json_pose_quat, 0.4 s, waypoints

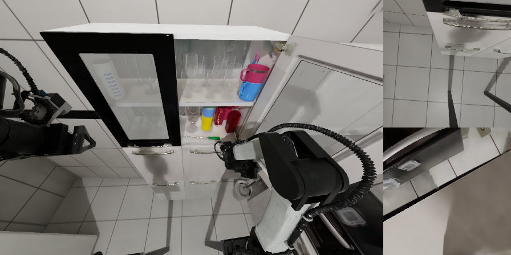R 267 -389 39, -4 -91 -42, 87 -24 43, 0. L 276 282 311, 47 -1 -88, 1 -100 2, 94. Camera 54 -21 582, 69 -9 -72, -11 -99 2
{"right": {"position": [0.267, -0.389, 0.039], "rotation": [0.458, 0.733, 0.415, -0.286], "gripper": 0.000}, "left": {"position": [0.276, 0.282, 0.311], "rotation": [0.008, 0.970, 0.007, 0.242], "gripper": 0.094}}

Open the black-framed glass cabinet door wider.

{"right": {"position": [0.268, -0.385, 0.035], "rotation": [0.452, 0.736, 0.419, -0.280]}}
